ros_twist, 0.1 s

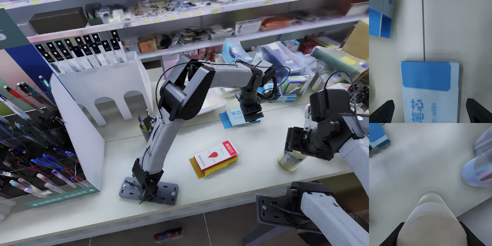R 169 -239 120, 42 -7 -91, -17 -98 0, 64. L 371 -106 50, 28 -17 -94, -92 -33 -21, 91. Camera -180 19 630, 61 18 -77, 17 -98 -9

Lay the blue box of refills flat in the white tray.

right_twist: {linear: {x: 0.000, y: 0.000, z: 0.000}, angular: {x: 0.00, y: 0.00, z: 0.00}}
right_gripper: {position: 0.050}
left_twist: {linear: {x: -0.001, y: 0.001, z: -0.024}, angular: {x: 0.00, y: 0.00, z: 0.00}}
left_gripper: {position: 0.092}
